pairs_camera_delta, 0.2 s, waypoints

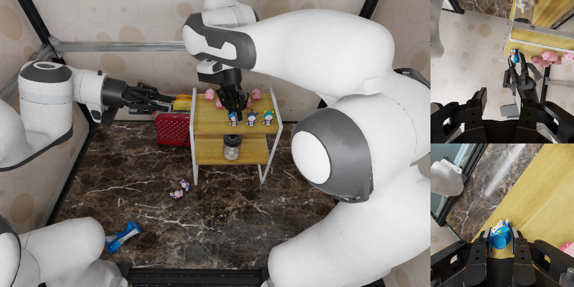R 63 -91 761, 18 86 48, -59 -30 75, 26. L -139 -113 659, 96 16 23, -8 -64 76, 41. Camera 892, 0 -64 -77

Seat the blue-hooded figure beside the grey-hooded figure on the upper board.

R: position x=+1 y=+0 z=+2 rotation rx=+0.2 ry=+0.2 rz=-0.1 grip=-26 | L: position x=+0 y=+0 z=+0 rotation rx=+0.0 ry=+0.0 rz=+0.1
